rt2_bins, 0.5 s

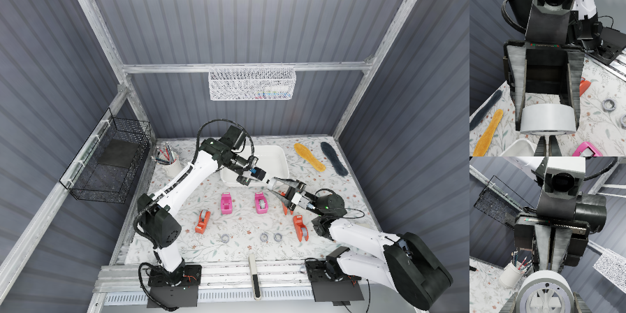R 220 -71 308, 33 89 32, 66 -46 59, 42. L 237 -44 311, -28 -83 -49, -70 52 -49, 4. Camera -121 66 886, 63 0 -77, -2 -100 -1

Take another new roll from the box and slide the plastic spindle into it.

0 127 128 129 128 127 129 152 128 128 128 129 128 129 255
